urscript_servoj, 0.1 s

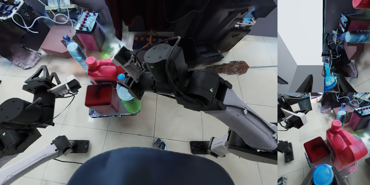R joints 60 107 129 -50 -5 0, 240 60 407, 34 80 -49, 91 -42 -6, 29. L joints -42 45 51 -9 -53 86, 275 337 396, 98 19 -2, -1 -2 -100, 44. Camera 53 -2 749, 37 1 -93, 1 -100 -1
servoj([1.0557, 1.8610, 2.2432, -0.8812, -0.0920, 0.0026]) # right
rq_move(175) # right
servoj([-0.7410, 0.7807, 0.8971, -0.1522, -0.9278, 1.5066]) # left
rq_move(134) # left

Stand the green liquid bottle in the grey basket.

servoj([1.0701, 1.8840, 2.2790, -0.7676, -0.0195, 0.0005]) # right
rq_move(255) # right
rq_move(133) # left
